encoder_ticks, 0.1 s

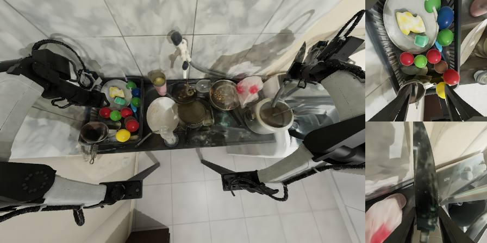R joints -27 126 112 -30 9 -7, 523 -601 244, 56 -46 -69, -46 -87 20, 42. L joints 10 114 102 -70 3 19, 410 371 210, 15 -2 -99, -17 -99 0, 63. Camera 172 10 666, 27 -5 -96, -6 -100 3
1745,3480,3322,1703,2150,1963,42,2158,3342,3214,1249,2081,2264,63

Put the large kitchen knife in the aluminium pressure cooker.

1743,3529,3268,1857,2153,2101,0,2158,3342,3214,1249,2081,2264,63
